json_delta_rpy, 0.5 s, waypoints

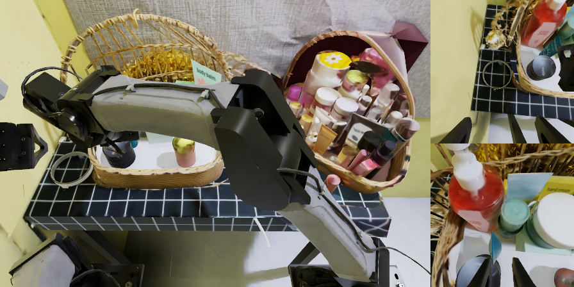R 307 207 124, 72 4 -69, 8 -100 3, 26. L 173 337 203, 59 5 -80, 9 -100 0, 73. Camera -90 0 551, 62 1 -78, 1 -100 0

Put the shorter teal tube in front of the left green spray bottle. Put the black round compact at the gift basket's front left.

{"right": {"position": {"x": -10.0, "y": -2.1, "z": 32.0}, "rotation": {"roll": 1.0, "pitch": -0.5, "yaw": 0.0}, "grip": 0.29}, "left": {"position": {"x": 0.1, "y": 0.1, "z": 0.1}}}
